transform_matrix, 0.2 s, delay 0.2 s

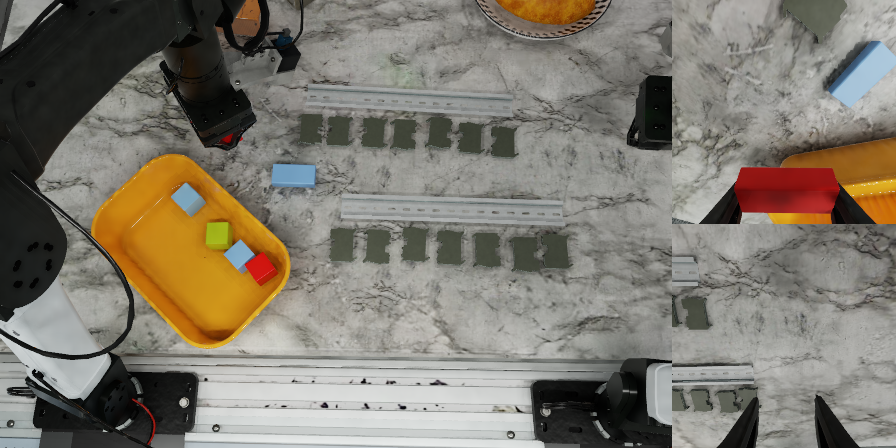R 296 -326 134, 18 0 -98, -7 -100 -1, 38. L 333 180 101, -2 8 -100, -84 -54 -3, 58. Camera 7 -6 712, 30 6 -95, 2 -100 -5
right matrix: 0.981 -0.074 0.178 0.296 -0.074 -0.997 -0.002 -0.326 0.178 -0.012 -0.984 0.134; gripper: 0.038
left matrix: 0.541 -0.841 -0.016 0.333 -0.838 -0.541 0.076 0.180 -0.073 -0.027 -0.997 0.101; gripper: 0.058

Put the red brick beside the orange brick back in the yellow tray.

right matrix: 0.981 -0.072 0.178 0.296 -0.073 -0.997 -0.001 -0.326 0.177 -0.012 -0.984 0.134
left matrix: 0.535 -0.843 -0.055 0.265 -0.836 -0.538 0.104 0.227 -0.117 -0.010 -0.993 0.131; gripper: 0.048
